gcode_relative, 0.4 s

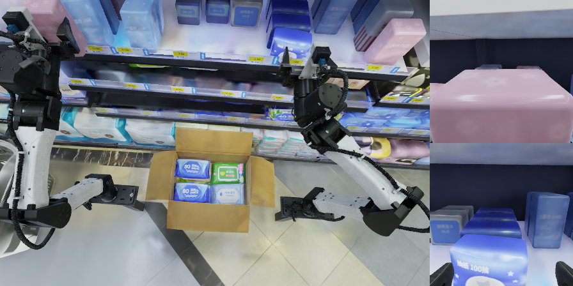R 338 -238 495, 98 0 18, 0 -100 2, 93. L 333 425 544, 97 12 21, 12 -99 -1, 74. Camera -149 -21 966, 39 1 -92, 7 -100 2

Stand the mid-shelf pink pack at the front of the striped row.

T1 G91 G1 X0.0 Y0.0 Z0.0 A0.0 B0.0 C0.0 S94.0
T2 G91 G1 X4.8 Y53.5 Z-0.2 A-0.3 B0.2 C-0.2 S63.3
